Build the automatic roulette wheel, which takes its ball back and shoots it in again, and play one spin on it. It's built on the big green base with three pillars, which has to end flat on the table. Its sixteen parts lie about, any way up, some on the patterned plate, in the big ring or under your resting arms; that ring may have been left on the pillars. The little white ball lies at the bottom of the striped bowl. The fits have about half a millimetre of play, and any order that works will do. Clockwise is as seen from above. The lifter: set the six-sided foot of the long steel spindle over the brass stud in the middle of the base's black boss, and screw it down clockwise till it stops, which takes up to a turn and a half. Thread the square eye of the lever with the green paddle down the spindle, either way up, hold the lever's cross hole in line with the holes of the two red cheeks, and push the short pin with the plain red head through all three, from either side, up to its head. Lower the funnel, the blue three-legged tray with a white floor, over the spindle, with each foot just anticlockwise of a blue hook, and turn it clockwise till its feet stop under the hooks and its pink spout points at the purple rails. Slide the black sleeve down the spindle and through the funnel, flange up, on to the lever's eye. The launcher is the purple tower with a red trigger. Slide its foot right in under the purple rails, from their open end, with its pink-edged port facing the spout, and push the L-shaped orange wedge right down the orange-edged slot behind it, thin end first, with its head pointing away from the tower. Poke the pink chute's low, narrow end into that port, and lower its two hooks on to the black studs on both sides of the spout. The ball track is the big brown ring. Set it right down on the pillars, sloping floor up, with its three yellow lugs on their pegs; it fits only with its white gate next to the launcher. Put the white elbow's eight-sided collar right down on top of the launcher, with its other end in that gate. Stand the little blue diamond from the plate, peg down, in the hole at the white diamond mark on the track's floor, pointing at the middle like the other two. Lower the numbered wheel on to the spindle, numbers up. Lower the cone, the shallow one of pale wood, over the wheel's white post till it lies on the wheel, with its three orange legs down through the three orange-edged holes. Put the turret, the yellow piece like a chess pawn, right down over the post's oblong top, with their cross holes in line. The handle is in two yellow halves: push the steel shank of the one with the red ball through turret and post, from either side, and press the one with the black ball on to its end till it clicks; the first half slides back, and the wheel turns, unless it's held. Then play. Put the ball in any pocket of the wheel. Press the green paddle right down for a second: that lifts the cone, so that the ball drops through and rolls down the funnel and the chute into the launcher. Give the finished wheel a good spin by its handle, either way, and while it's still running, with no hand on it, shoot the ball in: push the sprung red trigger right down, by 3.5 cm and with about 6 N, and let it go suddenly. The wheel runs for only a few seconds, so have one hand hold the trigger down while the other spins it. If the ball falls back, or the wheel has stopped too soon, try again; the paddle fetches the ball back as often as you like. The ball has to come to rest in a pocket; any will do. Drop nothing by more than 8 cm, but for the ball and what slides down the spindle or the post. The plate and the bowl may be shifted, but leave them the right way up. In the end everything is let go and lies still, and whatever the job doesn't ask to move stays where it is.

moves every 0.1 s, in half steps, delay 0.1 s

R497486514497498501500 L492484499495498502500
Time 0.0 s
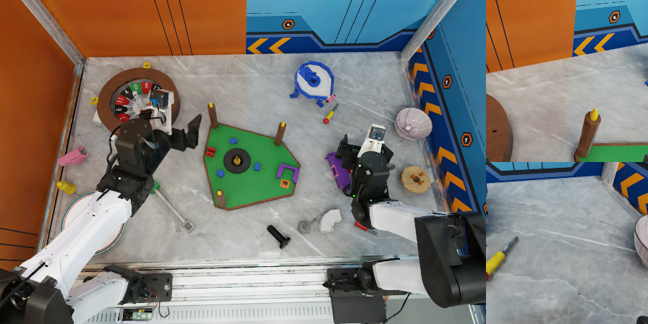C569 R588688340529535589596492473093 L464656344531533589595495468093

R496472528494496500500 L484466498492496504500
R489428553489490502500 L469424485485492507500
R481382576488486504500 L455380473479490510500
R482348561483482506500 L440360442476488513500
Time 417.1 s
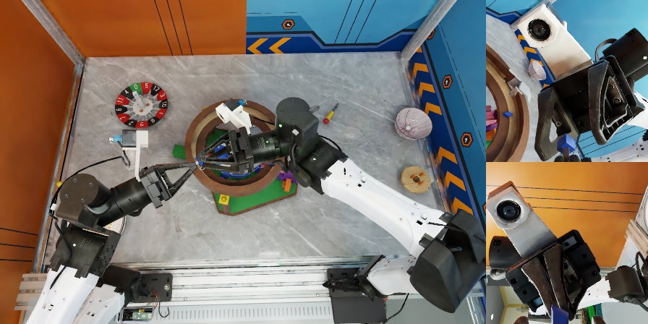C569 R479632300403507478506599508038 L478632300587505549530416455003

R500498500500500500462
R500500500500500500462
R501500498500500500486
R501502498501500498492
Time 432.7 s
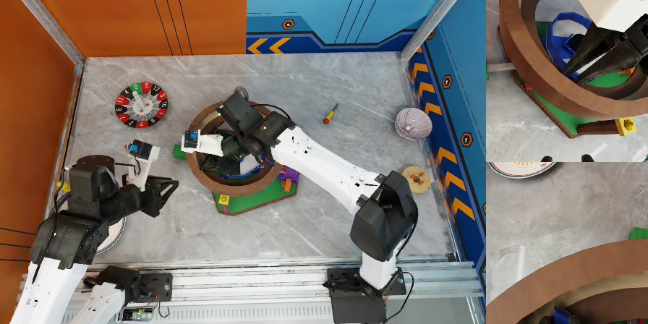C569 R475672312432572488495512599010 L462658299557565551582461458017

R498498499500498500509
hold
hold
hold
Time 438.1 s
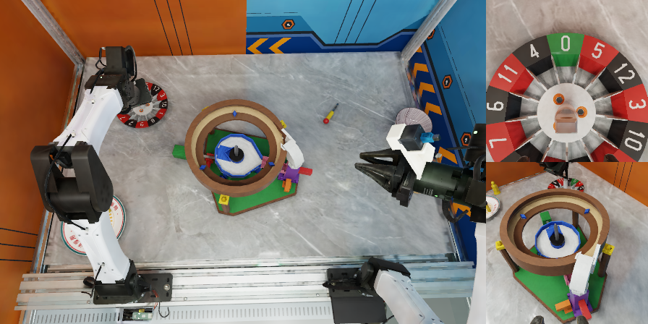C569 R555628300423545545551503586019 L419688375481586548593500537044

L503504497
L503504497
L503502497
hold
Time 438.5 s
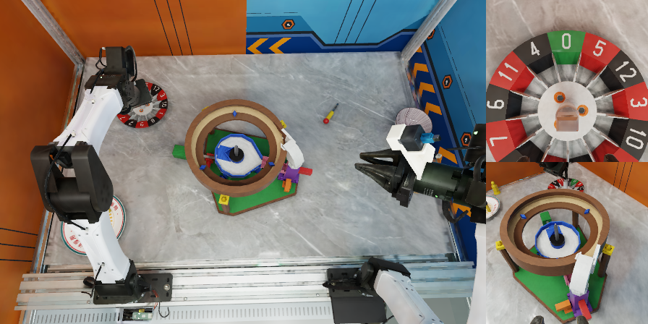C569 R555628300423545545551503586019 L419689375481586547593500537044

hold
L500514506
L497526514
L494538521
L492534527
L491520531
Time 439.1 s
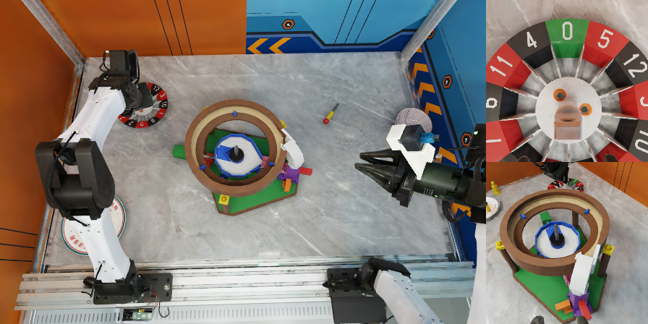C569 R555628300423545545551503586019 L419695375481588543593502537044

L492506533509500499500
L492498533511500500500
L493496530509500499500
L493500525509500499500
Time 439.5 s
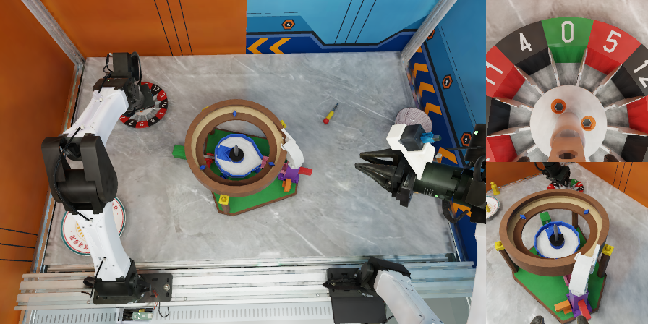C569 R555627300423545545551503586019 L419699377481588543593502538044

L494502523507502498500
L494504523507502498500
L494500521507502498500
L497496520507502498500
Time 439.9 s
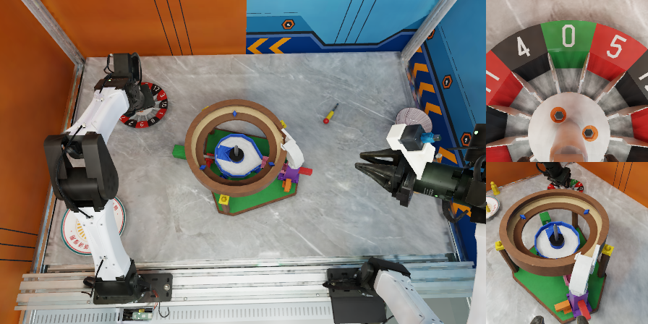C569 R555627300423545545551503586019 L418701378480588543592502538044

L498490518507502498500
L499488519509502499500
L500488517507502498500
L499490515507502498500
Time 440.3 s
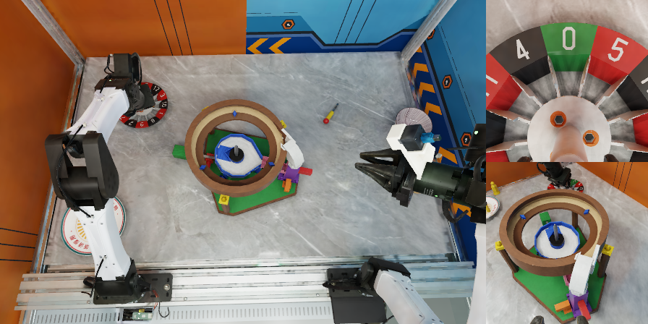C569 R555627300423545545551503586019 L418701379480588544592502538044

L500492513504502499500
L499494508
L500496506
hold
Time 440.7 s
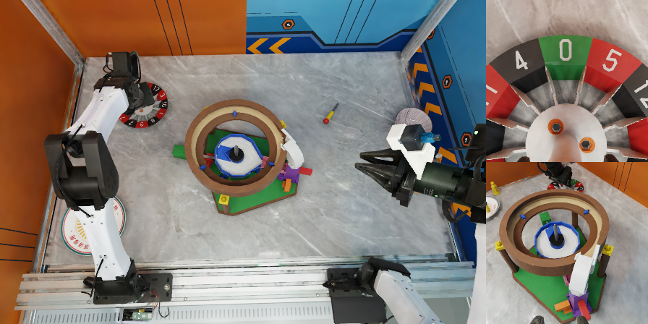C569 R555627300423545545551503586019 L418700381481587546593501538044

hold
hold
L499502497500500500460
L499500497500500500460
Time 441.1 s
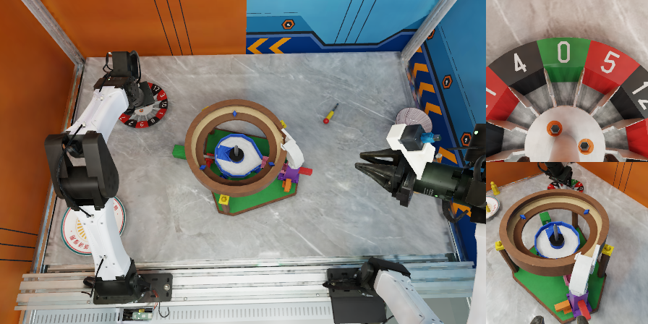C569 R555627300423545545551503586019 L418700381481587546593500537033

L501500498500500500479
L501500498500500500481
L501502498500500500481
L501500498500500500481
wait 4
L501494498
L502484501
L507462498500502500490
L514438497500504500490
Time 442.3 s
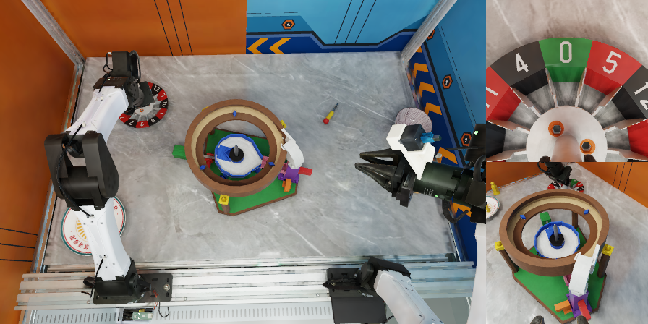C569 R555627300423545545551503586019 L418700381481587546593500537020

L538404490500514500490
L561372486503524499490
L585340476504534499490
L611312464509544499490
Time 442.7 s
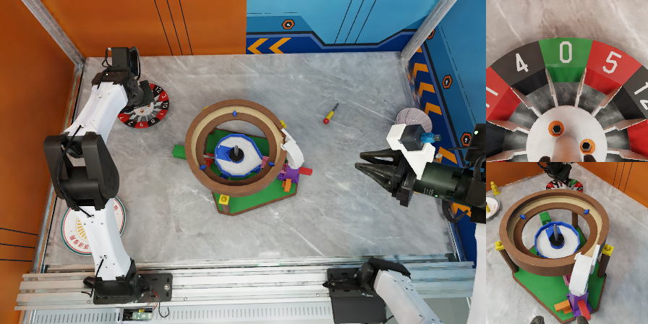C569 R555627300423545545551503586019 L421696379484589542595502532020

L618298450511548498490
L613302435510548497490
L602316418507548498490
L596332405504548499490
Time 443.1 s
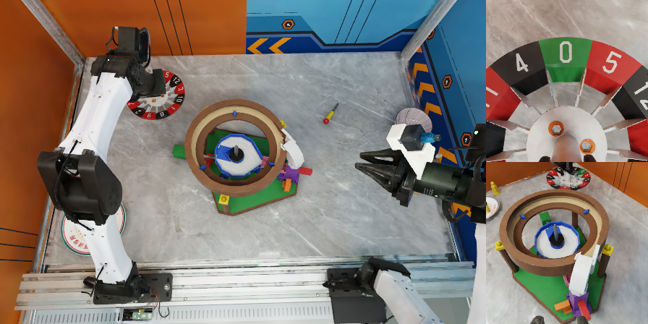C569 R555627300423545545551503586019 L439672373496588547600500509020

L592348389502548501490
L590352382503550499490
L600374379504550499490
L613392377505550498490
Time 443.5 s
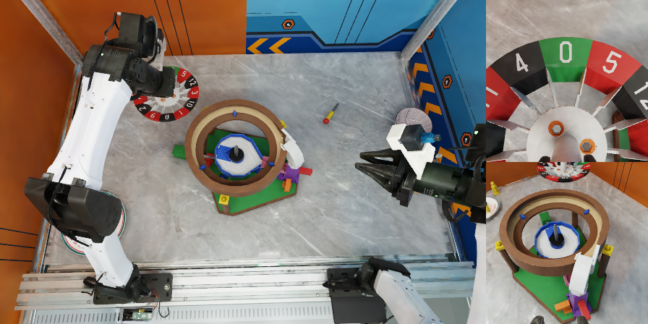C569 R555627300423545545551503586019 L453653360506588546599500486020

L630434383505546498490
L638472395505542498490
L641506400503536499490
L639518410506532496490
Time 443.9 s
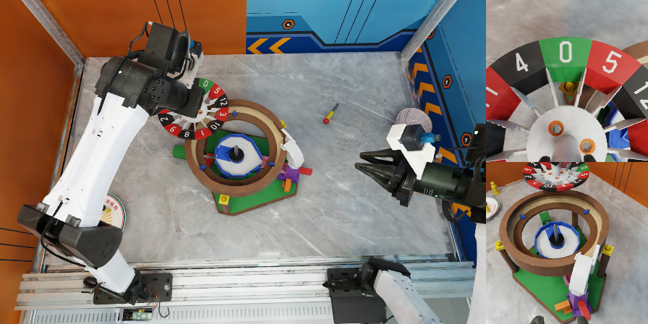C569 R555627300423545545551503586019 L475647342517589543592501461020

L620516427509526493490
L599506438514518490490
L562494465517508489490
L533490486517500487490
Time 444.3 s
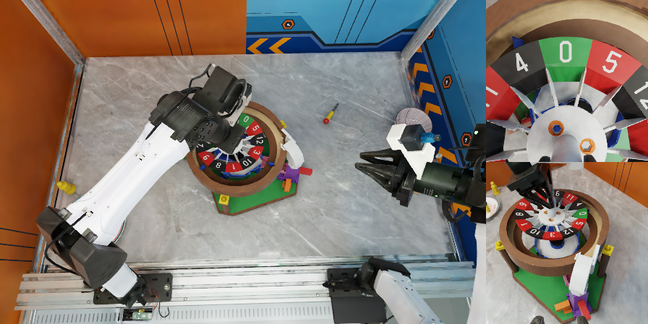C569 R555627300423545545551503586019 L495658327523591534583500444020

L513482505517496489490
L505480508516496491490
L504480506511496493490
L503476503511496493490
